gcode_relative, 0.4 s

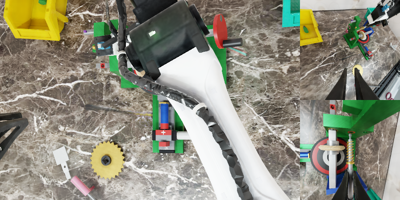R 446 -25 121, 21 34 -92, 97 8 25, 12. L 295 216 202, 50 -51 -71, -47 -84 27, 18. Camera 299 -189 692, 7 32 -95, 3 -95 -32

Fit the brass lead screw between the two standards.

T1 G91 G1 X0.3 Y-0.1 Z0.3 A0.0 B0.0 C0.0 S0.0
T2 G91 G1 X0.0 Y0.0 Z0.0 A0.0 B0.0 C0.0 S17.7
